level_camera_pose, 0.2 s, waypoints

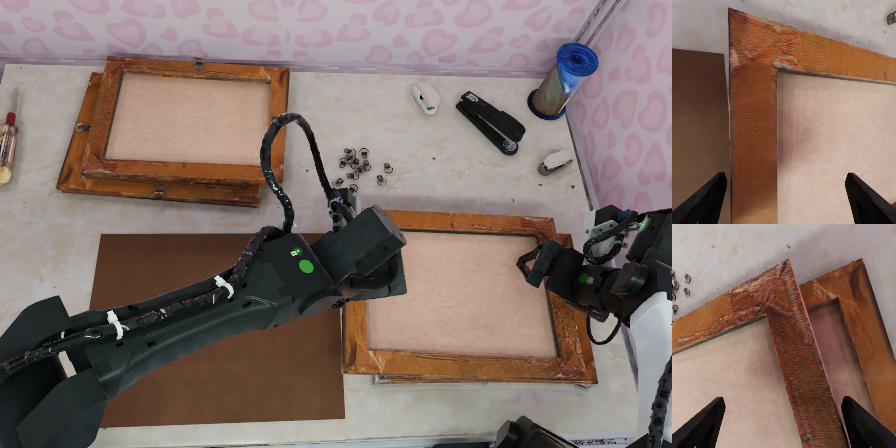R 384 735 283, -17 87 46, 89 34 -30, 90. L 109 726 272, 41 84 35, 90 -44 1, 91. Camera 863, 8 90 43, 100 -9 0
R596684321483587546589534470090 L527682318541584535590456501091

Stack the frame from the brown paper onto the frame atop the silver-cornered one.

R591680320464582546584549478090 L548671318551578536584446497090
